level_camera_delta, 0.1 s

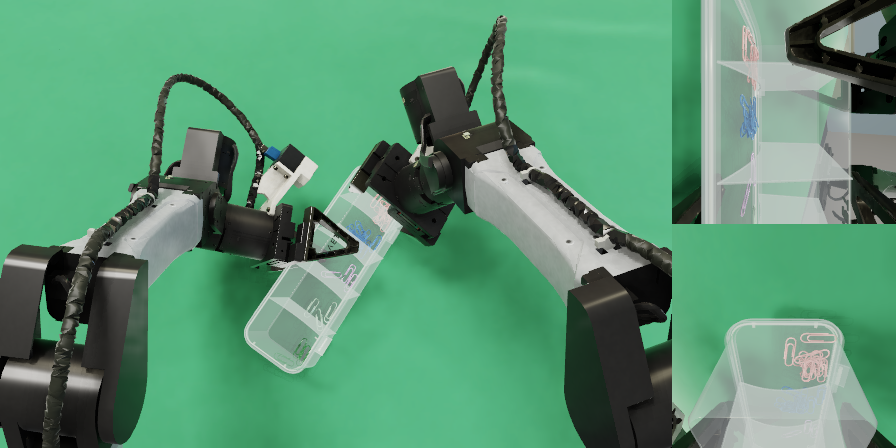R 55 742 363, -40 89 22, 76 45 -47, 79. L -4 747 303, 91 42 -3, 40 -89 -23, 90. Camera 807, 0 91 41, 100 0 0

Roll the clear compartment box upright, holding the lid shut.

R501505504501499500490 L501503505501498501483
